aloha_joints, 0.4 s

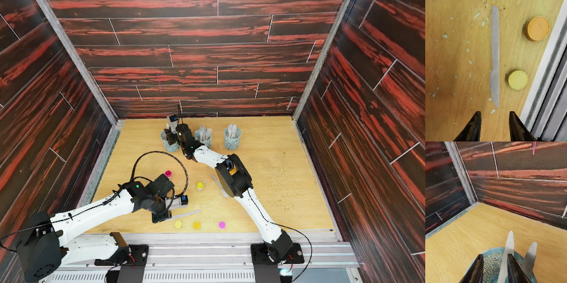R joints 40 150 122 17 -2 10, 552 175 142, 72 67 -20, 64 -75 -17, 27. L joints -46 71 43 -51 7 29, 144 130 72, 5 -22 -97, -97 -25 1, 31. Camera -114 -63 881, 62 1 -78, -1 -100 -1
[-0.796, 1.238, 0.749, -0.883, 0.116, 0.513, 0.34, 0.699, 2.610, 2.125, 0.292, -0.041, 0.167, 0.30]

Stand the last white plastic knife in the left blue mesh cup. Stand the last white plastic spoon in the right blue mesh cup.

[-0.796, 1.238, 0.749, -0.883, 0.116, 0.513, 0.34, 0.695, 2.379, 1.922, 0.140, -0.040, 0.157, 0.30]
